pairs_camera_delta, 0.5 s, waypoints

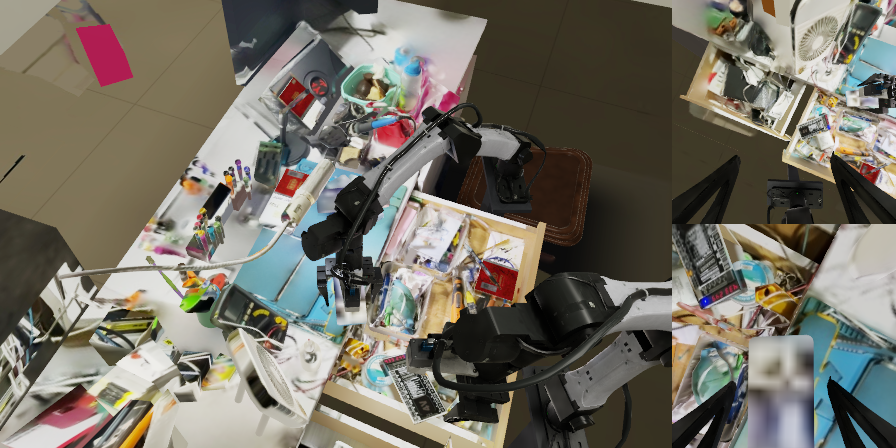R 30 163 1267, 2 87 49, -100 4 -3, 92. L 162 234 851, -47 53 71, -2 -81 59, 92. Camera 1140, 0 -59 -81

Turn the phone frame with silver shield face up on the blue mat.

R: position x=+0 y=+1 z=+1 rotation rx=+0.0 ry=+0.1 rz=+0.0 grip=-33 | L: position x=+0 y=+0 z=+0
